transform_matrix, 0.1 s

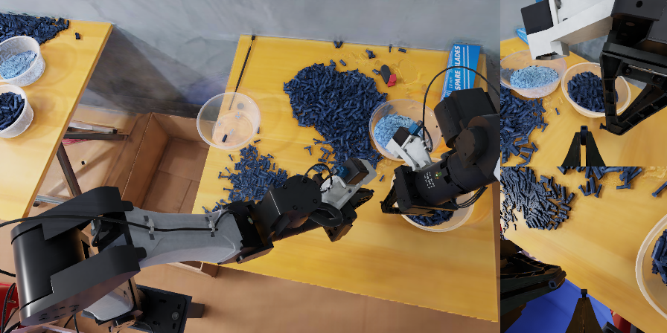R 250 -137 110, -19 48 -86, 21 -83 -51, 2. L 264 -97 111, 50 -79 -35, -80 -58 16, 6. Camera 49 -3 720, 36 18 -92, 20 -97 -11
right matrix: 0.959 0.212 -0.186 0.250 0.277 -0.835 0.476 -0.137 -0.055 -0.508 -0.860 0.110; gripper: 0.002
left matrix: 0.329 -0.802 0.498 0.264 -0.205 -0.575 -0.792 -0.097 0.922 0.158 -0.354 0.111; gripper: 0.006

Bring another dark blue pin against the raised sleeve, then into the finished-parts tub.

right matrix: 0.959 0.219 -0.180 0.253 0.281 -0.820 0.498 -0.133 -0.038 -0.528 -0.848 0.115; gripper: 0.000
left matrix: 0.352 -0.803 0.481 0.257 -0.244 -0.575 -0.781 -0.091 0.903 0.158 -0.398 0.089; gripper: 0.003
